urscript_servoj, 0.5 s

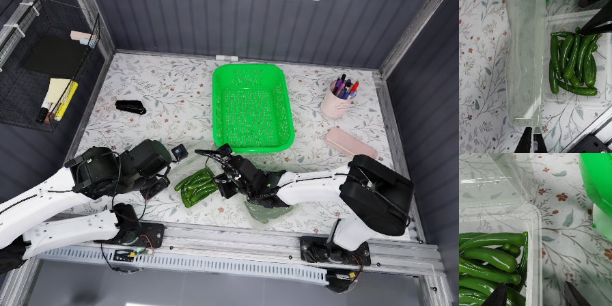R joints 66 94 40 8 12 23, 194 45 49, 47 55 -69, 64 -75 -16, 50. L joints -56 42 50 -74 -18 2, 133 205 168, 47 -15 -87, -74 -61 -29, 2. Camera -158 12 854, 48 2 -88, 8 -100 2
servoj([1.1521, 1.6331, 0.7022, 0.1469, 0.2146, 0.4060]) # right
rq_move(114) # right
servoj([-0.9775, 0.7338, 0.8797, -1.2842, -0.3098, 0.0425]) # left
rq_move(251) # left

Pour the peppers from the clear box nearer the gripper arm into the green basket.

servoj([1.1421, 1.6668, 0.7304, 0.1570, 0.1897, 0.3847]) # right
rq_move(255) # right
servoj([-0.9775, 0.7338, 0.8797, -1.2856, -0.3123, 0.0399]) # left
rq_move(255) # left
